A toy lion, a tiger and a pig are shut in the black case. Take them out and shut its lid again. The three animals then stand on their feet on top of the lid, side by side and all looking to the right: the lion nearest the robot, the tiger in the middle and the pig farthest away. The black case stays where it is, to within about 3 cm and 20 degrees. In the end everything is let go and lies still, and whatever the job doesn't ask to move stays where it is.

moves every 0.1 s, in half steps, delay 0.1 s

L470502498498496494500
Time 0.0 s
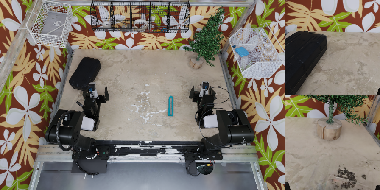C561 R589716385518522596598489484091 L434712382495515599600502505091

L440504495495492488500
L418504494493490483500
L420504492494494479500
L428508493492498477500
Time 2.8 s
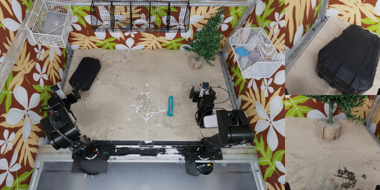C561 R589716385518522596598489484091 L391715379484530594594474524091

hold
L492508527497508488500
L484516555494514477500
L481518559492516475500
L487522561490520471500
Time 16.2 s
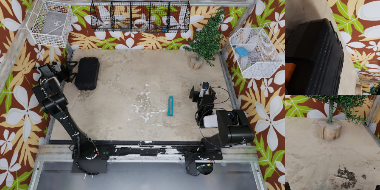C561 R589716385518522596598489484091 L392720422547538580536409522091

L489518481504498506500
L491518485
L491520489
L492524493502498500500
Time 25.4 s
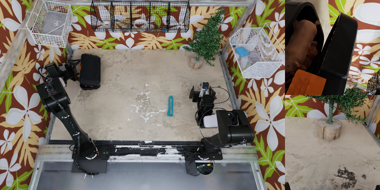C561 R589716385518522596598489484091 L401717425551531580510405530085

L546422506532502549486
L550424508536504553491
L549426510536506557487
L547430512536508557491
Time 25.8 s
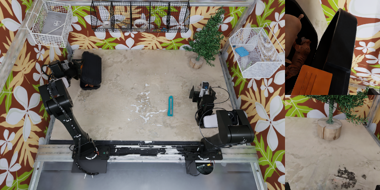C561 R589716385518522596598489484091 L408712425544535583529407524067

L545432511534510559492
L545434509532510559500
L547444512525508562500
L547454512519506564500
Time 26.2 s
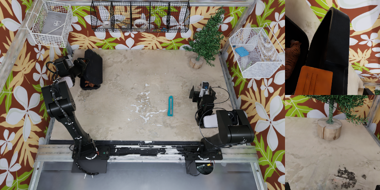C561 R589716385518522596598489484091 L415707425539537584550415515060

L547462512513504565500
L547468512511504565500
L545474511507504565500
L543480509505504567500
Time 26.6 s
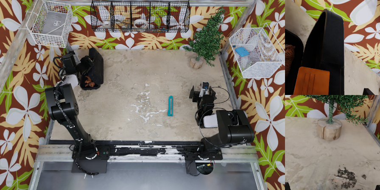C561 R589716385518522596598489484091 L423704426530545584570430512060

L541486509501506566500
L541490509497508566500
L535494509495508562500
L529496508494506556500
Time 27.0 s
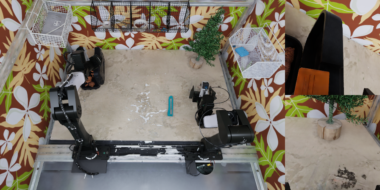C561 R589716385518522596598489484091 L432704427520554582587452511060

L521494508497504544500
L515494507497502538500
L513492509498502530500
L515492511498502528500
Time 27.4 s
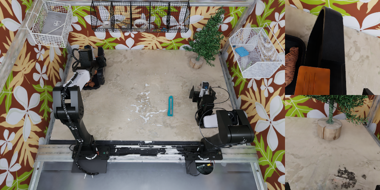C561 R589716385518522596598489484091 L435706426511560579595469511059

L517492511498504524500
L519492511500504522500
L521492512500504522500
L519490511501502518500
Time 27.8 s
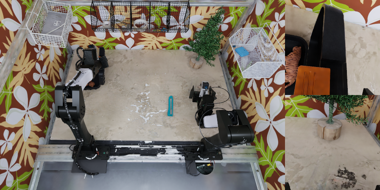C561 R589716385518522596598489484091 L437707426506563577597479510059

L513488511501502514500
L507486511503502508500
L505484510504502506500
L505484512504502504500
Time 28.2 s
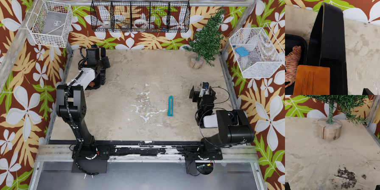C561 R589716385518522596598489484091 L438707426503564577598483510059

L505482512504502504500
L505484510
L506486506
L506488506
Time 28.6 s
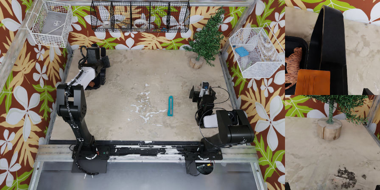C561 R589716385518522596598489484091 L438707427502565576598485510059

L504488506
L504490504
L502494502
hold
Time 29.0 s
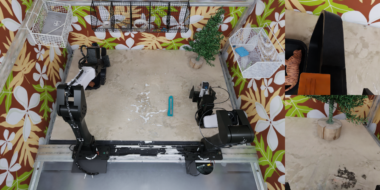C561 R589716385518522596598489484091 L439706428502564577599486509059

hold
hold
L498468476502500498511
L494436449502500498511
L492434421502496496507
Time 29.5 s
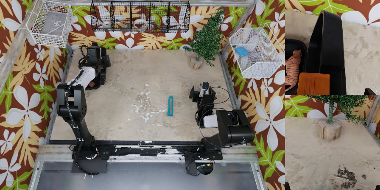C561 R589716385518522596598489484091 L439704427502563578599485509069

L490446399502494494500
L486478389496490494500
L490510419490492493500
L488524421491488491500
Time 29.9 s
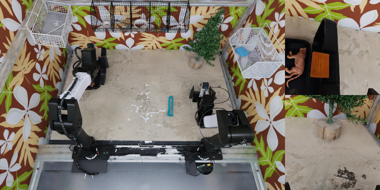C561 R589716385518522596598489484091 L438692414503559581598483509069

L486530415493484487500
L484534396495480486500
L484512421501482488500
L483512431505480486460
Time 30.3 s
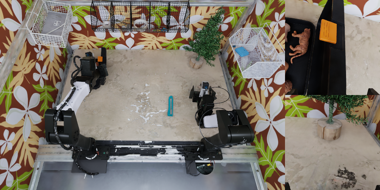C561 R589716385518522596598489484091 L438697401502561579597479514070

L481524430505478486460
L478544414503474484460
L481532432503478486475
L480538448507474485484
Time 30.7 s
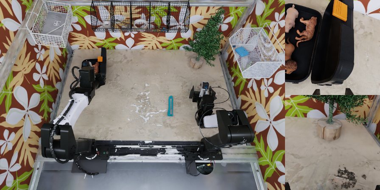C561 R589716385518522596598489484091 L436701389499560580594474521009

L479554458510472481500
L478580452508468479500
L479558464505472482500
L481550489511472483500
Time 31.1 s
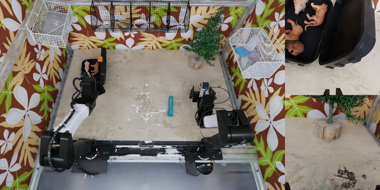C561 R589716385518522596598489484091 L435712382495560580590467530003

L481552507515472481500
L481568509511474483500
L481564509507476485500
L485538513511480487500
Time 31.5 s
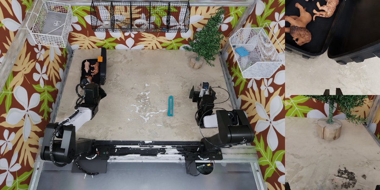C561 R589716385518522596598489484091 L434722383491558581584461537003

L487526517513482489500
L487530513509484491500
L487536511505486492500
L487534509504486494500
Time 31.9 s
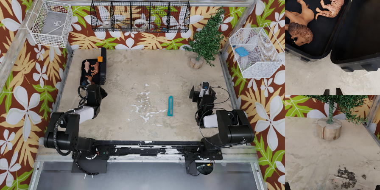C561 R589716385518522596598489484091 L433726387490555583580456539003

L485538513504486494500
L485542519504486494500
L482544531502488494500
L481536543504490494500
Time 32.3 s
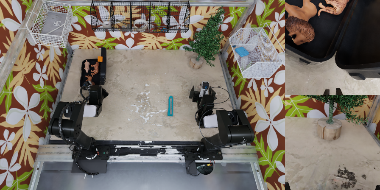C561 R589716385518522596598489484091 L433734390488556582579455542003

L473518542506492496500
L463506535508492497500
L457502513506494496500
L456502499
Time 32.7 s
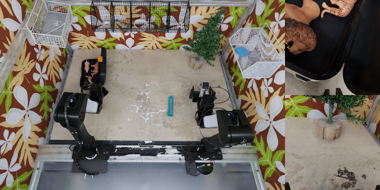C561 R589716385518522596598489484091 L429736396486554583577452543003

L459504491
L459506487
L459506483
L467506483
